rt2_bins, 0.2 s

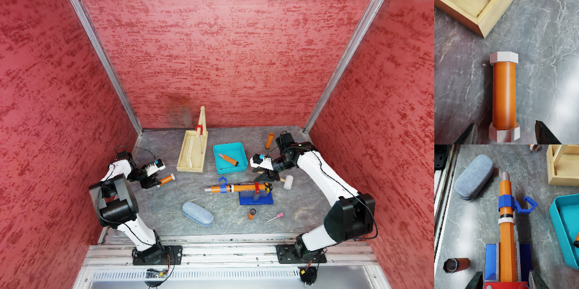R 273 -123 206, -2 72 -69, 100 2 -1, 42. L 333 364 70, 27 -46 -84, -86 -50 0, 52. Camera -116 51 888, 64 0 -77, -1 -100 0

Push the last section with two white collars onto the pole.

0 128 128 128 128 128 128 139 129 127 126 128 128 128 114
